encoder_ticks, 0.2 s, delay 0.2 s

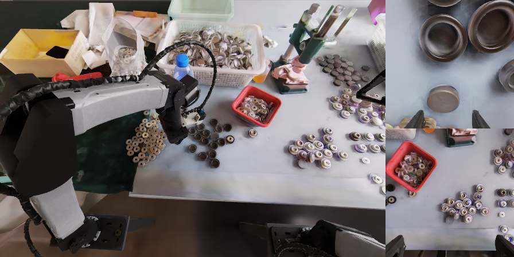R joints -12 76 99 -85 -6 -11, 268 -353 308, 48 0 -88, 0 -100 0, 93. L joints -37 119 87 -61 0 23, 300 87 26, -4 3 -100, -87 -50 2, 48. Camera 55 2 550, 47 4 -88, 4 -100 -2
1906,2911,3170,1084,1985,1921,93,1629,3399,3034,1355,2044,2314,48

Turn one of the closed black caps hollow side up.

1906,2911,3170,1084,1985,1921,93,1628,3402,3021,1397,2045,2308,48
